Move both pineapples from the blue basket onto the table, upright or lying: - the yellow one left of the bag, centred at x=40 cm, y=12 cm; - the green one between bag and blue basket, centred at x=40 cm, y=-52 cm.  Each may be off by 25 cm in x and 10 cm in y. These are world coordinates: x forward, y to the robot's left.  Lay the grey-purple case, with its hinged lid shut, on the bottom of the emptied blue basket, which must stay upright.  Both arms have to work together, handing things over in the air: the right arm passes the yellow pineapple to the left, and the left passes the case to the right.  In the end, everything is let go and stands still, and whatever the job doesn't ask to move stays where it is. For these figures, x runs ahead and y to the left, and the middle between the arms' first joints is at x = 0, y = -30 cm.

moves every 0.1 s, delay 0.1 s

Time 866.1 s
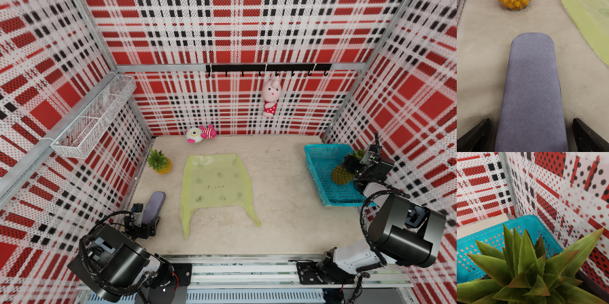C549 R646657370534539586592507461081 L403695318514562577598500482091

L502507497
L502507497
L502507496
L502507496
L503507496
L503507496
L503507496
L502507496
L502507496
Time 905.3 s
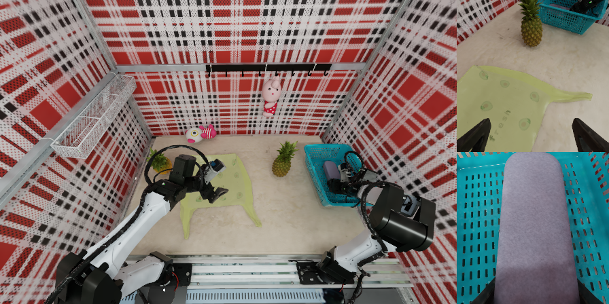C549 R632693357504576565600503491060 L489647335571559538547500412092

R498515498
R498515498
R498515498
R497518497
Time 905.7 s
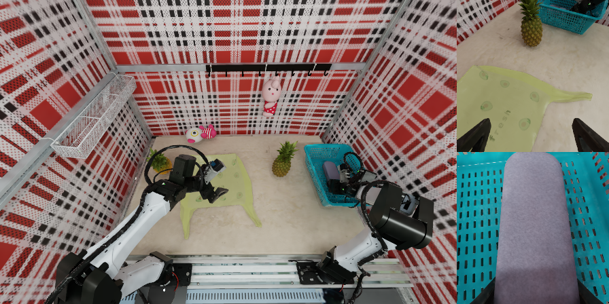C549 R633694358504575566600502492060 L489647335571559538547500412092

R500500500500500500490
R500500500500500500490
hold
hold
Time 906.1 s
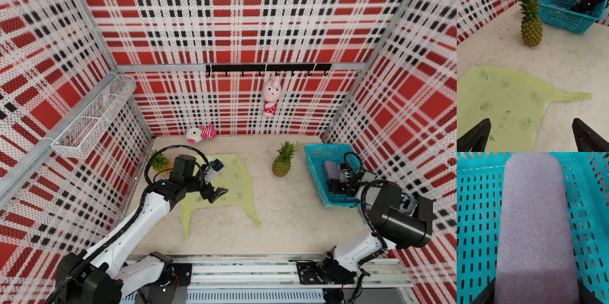C549 R633694359505574567600501492060 L489647335571559538547500412092

R499501499499500500522
R499501499499500500522
R499501499499500500519
R499502498
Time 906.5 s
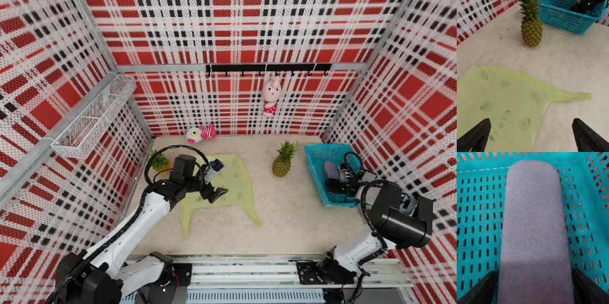C549 R633694359505573568600501492080 L489647335571559538547500412092

R499503497
R499503497
R499503497
R499503497
R499503497
R499503497
R498503497
R498501497
R499500498
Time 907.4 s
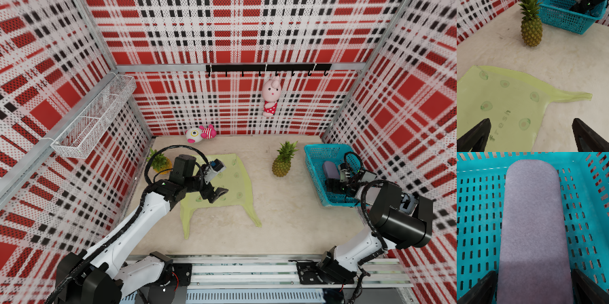C549 R633694359505574567600501491080 L489647336571559538547500412092

R499492498
R499484499
R499470499
R500458500
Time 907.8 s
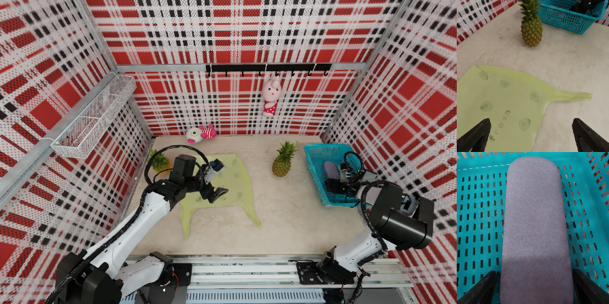C549 R633693358505575566600502491080 L489647336571559538547500412092

R498448495
R494445489
R489444481498500502500
R487442476497500503500
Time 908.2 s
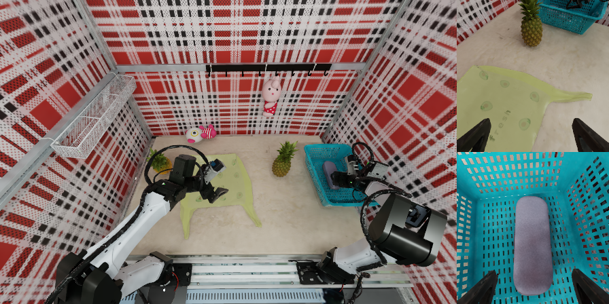C549 R633675358507572569600499491080 L489647336571559538547500412092

R486448473496500503500
R486454474495499504500
R486470478495499504500
R488482482495498504500
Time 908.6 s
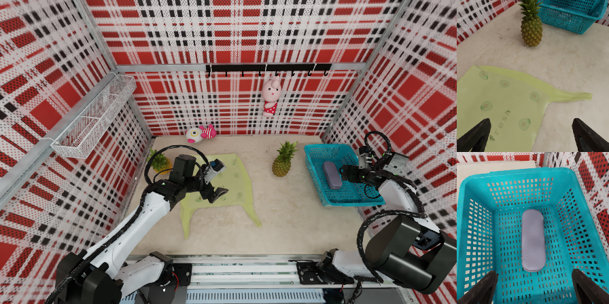C549 R631655353508571570599498490080 L489647336571559538547500412092

R490495487495498504500
R493499492496498503500
R495499497498498502500
R497497499
